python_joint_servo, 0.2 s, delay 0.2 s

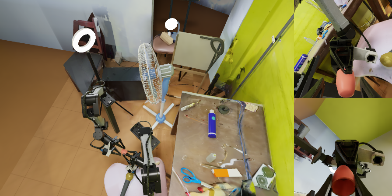R joints -129 164 57 -83 56 49, -167 -216 -28, -30 95 9, -70 -28 66, 34. L joints -129 139 45 77 -48 35, -175 -191 -7, 18 -96 -19, -69 1 -72, 59. Camera -278 -524 1127, 38 37 -85, 70 -71 0
right.servo_j([-2.250, 2.856, 0.992, -1.444, 0.975, 0.860])
right.gripper.move(0.034)
left.servo_j([-2.245, 2.428, 0.778, 1.349, -0.839, 0.602])
left.gripper.move(0.059)

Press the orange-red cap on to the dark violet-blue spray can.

right.servo_j([-2.250, 2.856, 0.992, -1.439, 0.975, 0.860])
right.gripper.move(0.000)
left.servo_j([-2.222, 2.476, 0.822, 1.334, -0.821, 0.619])
